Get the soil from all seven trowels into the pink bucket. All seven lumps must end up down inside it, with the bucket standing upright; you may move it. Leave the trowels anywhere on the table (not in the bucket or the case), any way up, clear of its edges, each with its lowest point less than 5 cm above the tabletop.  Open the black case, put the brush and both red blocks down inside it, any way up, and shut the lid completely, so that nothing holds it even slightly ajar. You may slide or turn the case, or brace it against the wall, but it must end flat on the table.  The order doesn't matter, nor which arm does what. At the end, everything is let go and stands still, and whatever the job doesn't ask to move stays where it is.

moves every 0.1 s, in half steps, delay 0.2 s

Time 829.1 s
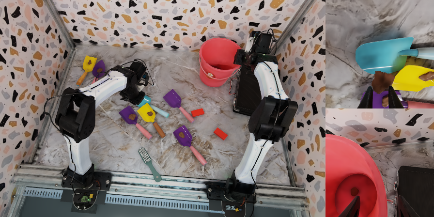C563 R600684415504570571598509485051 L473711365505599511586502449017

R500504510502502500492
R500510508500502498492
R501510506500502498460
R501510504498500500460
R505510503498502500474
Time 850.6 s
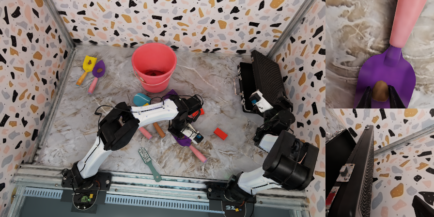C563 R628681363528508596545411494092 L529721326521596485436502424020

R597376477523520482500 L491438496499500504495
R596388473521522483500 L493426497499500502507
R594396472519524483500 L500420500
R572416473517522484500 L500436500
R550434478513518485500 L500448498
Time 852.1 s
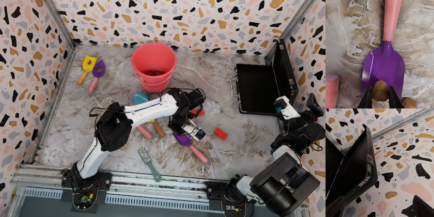C563 R640664346533497594540410483092 L528709326520597485436502423019

R496500491 L498508499
R496500491 L498508499
R498496490 L498506499
R499494494 L498508499
R501494496 L498508499
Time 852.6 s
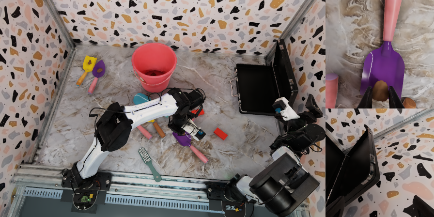C563 R639665346532497595540410484092 L528709326520597485436501423019

L500506498
L500506500
L500504500
L500504500
L500504500
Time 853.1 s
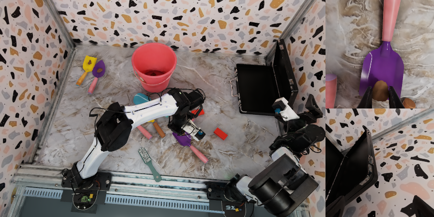C563 R639664345532496595539410482092 L528710326520597484436501423019

hold
L500504502
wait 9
R470554493475494526500 L488478517498480500500
R439606484450488551500 L476452537496458499500
R409620470438484560492 L463410570496434493500
R389618467432480561492 L457368595499420486500
R374620462426478561489 L457332613505412476500
R370614455422478560493 L463314620512408471500
R367602449417480557489 L459324623511404467500
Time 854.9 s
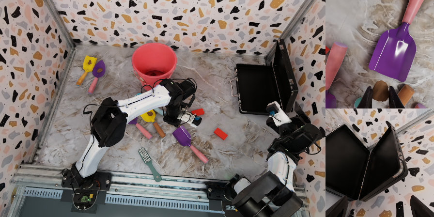C563 R625678341522530593563423510081 L521701340526596490468499405019

R361594444412482554492 L454344626509402467500
R355594444407482549488 L448366638506398464500
R354592440406484547492 L443376651507394461500
R359592443405484541489 L441390666512392456500
R364586446407482534493 L444402680516392453500
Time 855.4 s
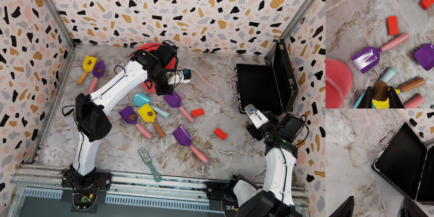C563 R598693336493572569576459551063 L511676367542589516529503404019

R390566460425482522492 L439440679514396456500
R414548473444482513495 L437466677513400458500
R452522480466490506500 L446524646504418472500
R476504487482496502500 L459562621496434482500
R491492490490500500500 L486594581489458496500
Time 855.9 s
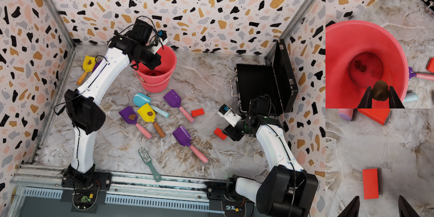C563 R577707331473592529570498571052 L497670398541579546580493440019

R494490493494498501500 L505608554485476506500
R493490496 L517596545491488506500
R493490496 L521582538497494505500
R493492496 L516570525499496504500
R495496495 L513562522503498503500
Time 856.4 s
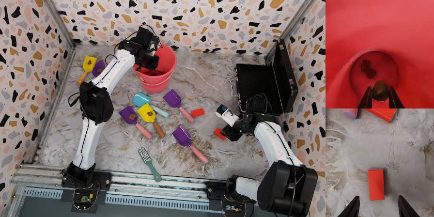C563 R577707330474593527571500570052 L495696408532587538588487455019

R495502495 L508558517503498505500
R497502497 L505566511499498506500
L504550509501498506516
L505530511503498505516
L505508511507498504510
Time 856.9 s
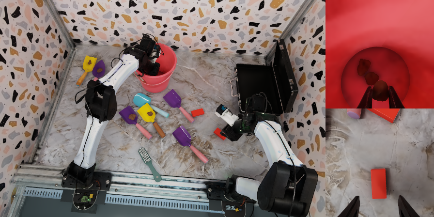C563 R576706330473593525571501571052 L496709408530589534589487456024

L505496513509498502500
L505494513509498502500
L507494513509498502500
L504496509507498503500
L504496507
